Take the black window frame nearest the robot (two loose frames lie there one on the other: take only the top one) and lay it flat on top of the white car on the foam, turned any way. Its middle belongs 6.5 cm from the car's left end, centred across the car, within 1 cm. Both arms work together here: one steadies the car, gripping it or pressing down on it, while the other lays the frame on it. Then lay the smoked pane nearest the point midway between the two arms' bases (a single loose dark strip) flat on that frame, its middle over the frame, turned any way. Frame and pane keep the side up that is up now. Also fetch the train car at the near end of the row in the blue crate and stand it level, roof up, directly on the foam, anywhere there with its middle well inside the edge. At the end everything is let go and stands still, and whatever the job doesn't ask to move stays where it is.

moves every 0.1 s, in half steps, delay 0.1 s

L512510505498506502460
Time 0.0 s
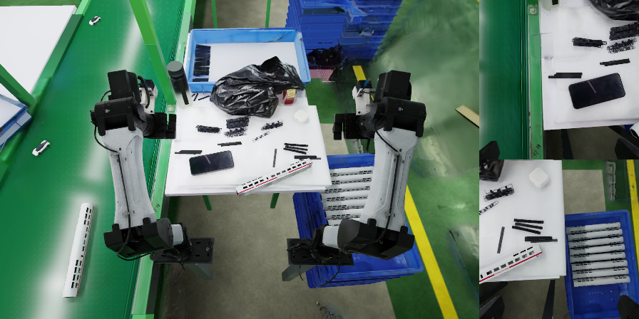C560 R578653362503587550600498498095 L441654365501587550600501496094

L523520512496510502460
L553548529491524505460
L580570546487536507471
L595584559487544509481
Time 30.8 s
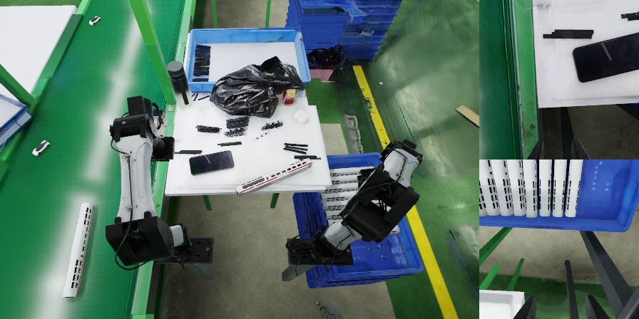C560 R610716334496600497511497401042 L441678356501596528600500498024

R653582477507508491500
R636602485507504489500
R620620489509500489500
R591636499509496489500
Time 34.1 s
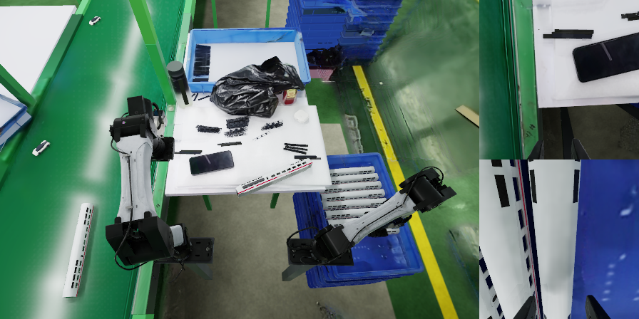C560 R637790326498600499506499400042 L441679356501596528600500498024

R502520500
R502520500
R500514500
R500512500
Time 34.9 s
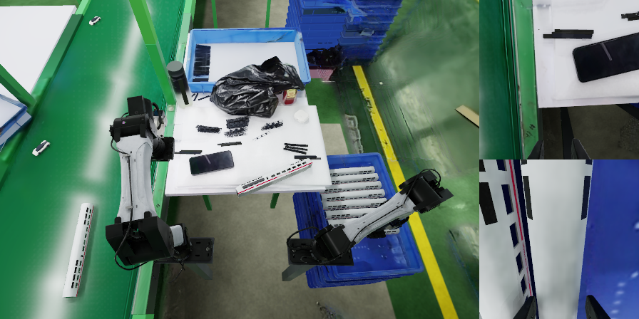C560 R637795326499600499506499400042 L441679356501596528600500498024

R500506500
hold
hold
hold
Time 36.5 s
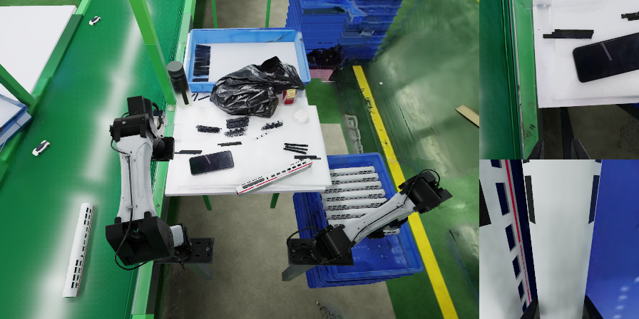C560 R636795326499600500506500400034 L441679356501596528600500498024

R507366507
R517336514
R509324513
R493326507
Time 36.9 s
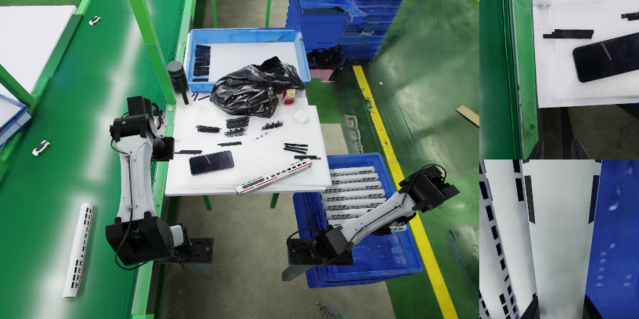C560 R638774327502600501506501400034 L441679356501596528600500498024

R478332502497500506490
R466336499495500510490
R462334498495500512504
R464332501495500510500
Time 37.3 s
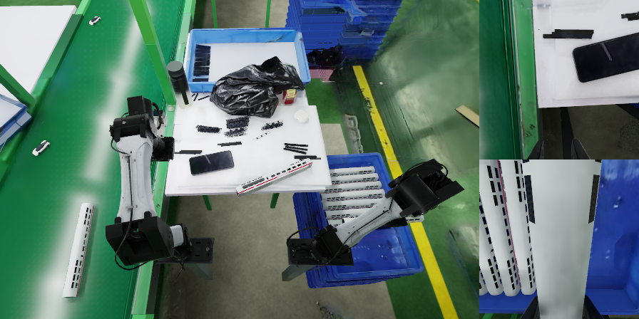C560 R637749327503600501507501400034 L441679356501596528600500498024

R470326503495502508490
R468324503495502508490
R447332511495500508504
R422340517495498510500
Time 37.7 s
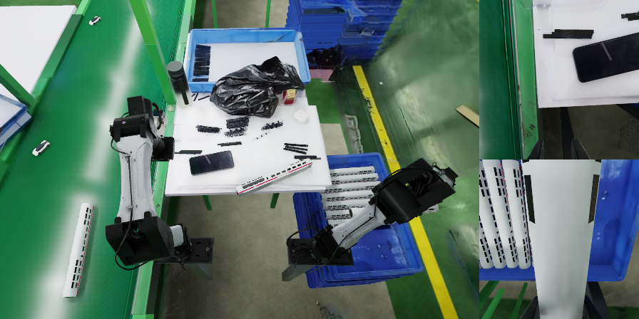C560 R637723330503600502507502400034 L441679356501596528600500498024

R383370529495492510490
R362394539495488508490
R347424546495486506504
R343444545495488506500
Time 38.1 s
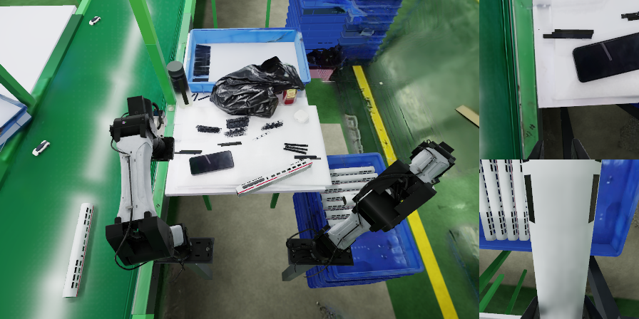C560 R619706339502600502518501402034 L441679356501596528600500498024

R343462543495490506490
R347468544496492504490
R351470546498492502504
R355474546500492500500
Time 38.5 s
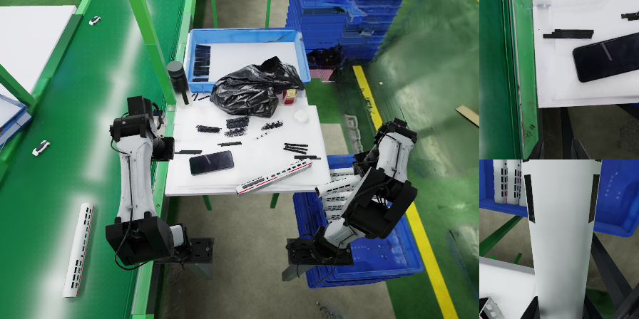C560 R594702349500600499532500405034 L441679356501596528600500498024

R359476547500488500490
R362476553502484500490
R364478559504480500504
R363486563502476500500
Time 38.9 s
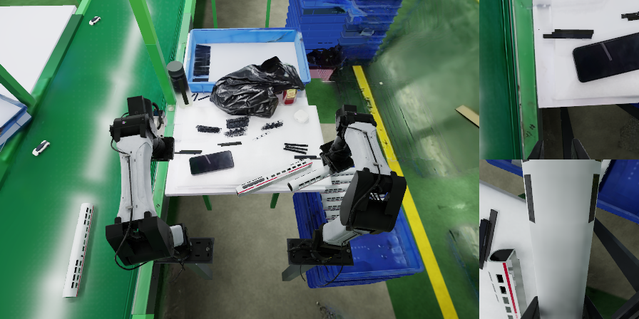C560 R569701358499600499547499412034 L441679356501596528600500498024

R363492561502476500490
R363492563504474500490
R363490563504474500504
R363490565504472500500
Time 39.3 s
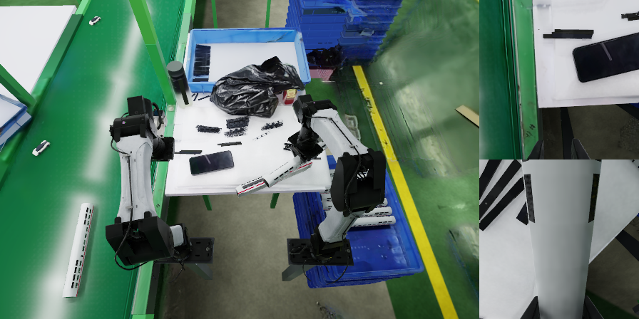C560 R546702369500600498563499422034 L441679356501596528600500498024

R376490558504478500490
R389490548502482500490
R408490533500492498504
R421490527
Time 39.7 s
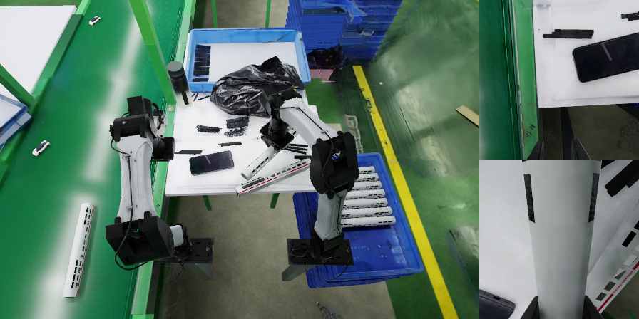C560 R526703380499600500573501432034 L441679356501596528600500498024

R438506518498504498490
R451522511496506498490
R474540501496506498504
R486550501
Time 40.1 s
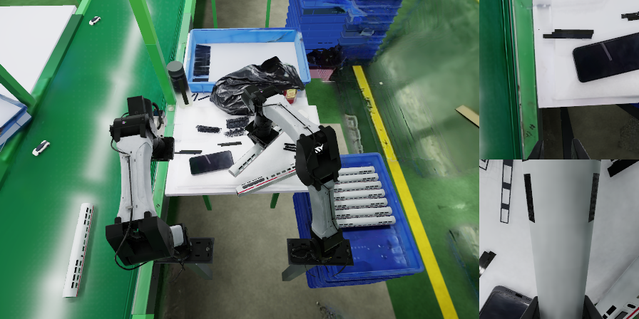C560 R517708383500600498573499431034 L441679356501596528600500498024

R492550499502502500490
R494552499
R492542503504502500504
R489532505
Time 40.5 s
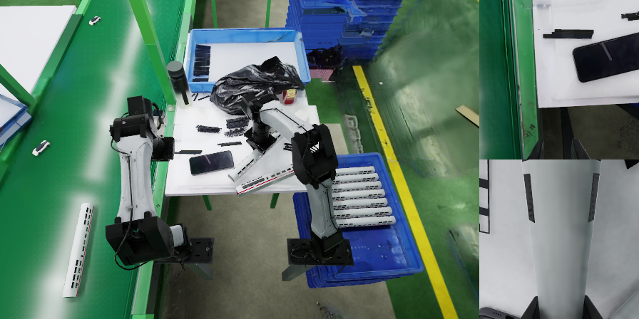C560 R517717382500600497572498431034 L441679356501596528600500498024

R489518505506502501490
R492510503
R494504499502500500504
R494500497
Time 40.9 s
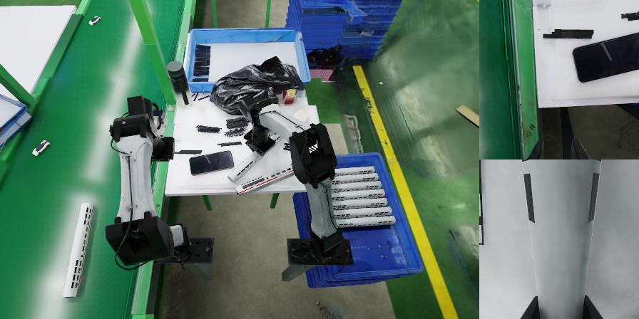C560 R517720383499600499572500430034 L441679356501596528600500498024

R496500496500500498490
R497498494
R497500494500500498504
R497500494
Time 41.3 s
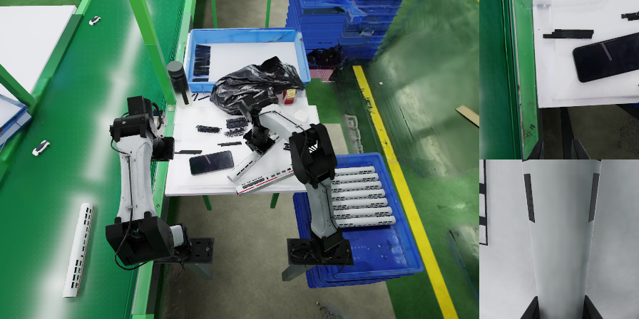C560 R516720383499600499572500431034 L441679356501596528600500498024

R500498496500500498490
R500498496
R502498498500500500504
hold
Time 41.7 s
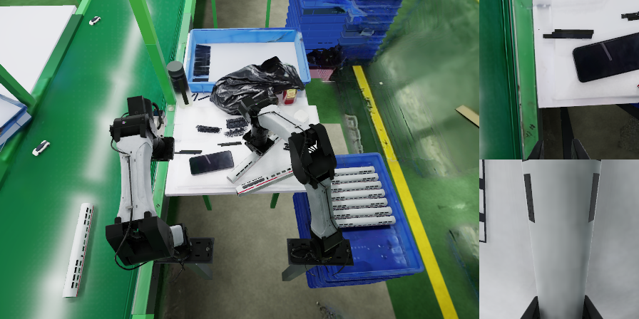C560 R516720383500600499572500431034 L441679356501596528600500498024

hold
R502498498500500500490
hold
R502498498500500500504
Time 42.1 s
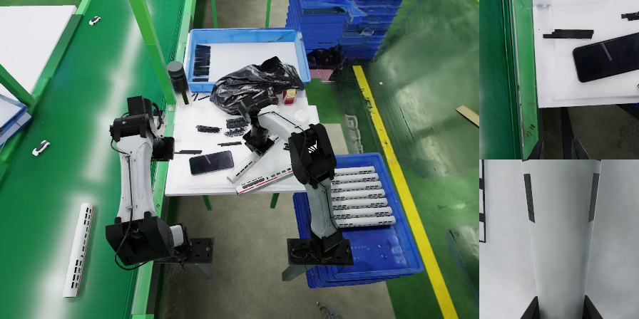C560 R516720383500600499572500431034 L441679356501596528600500498024

hold
R502496498
R502496498500500500516
R502496498500500500516
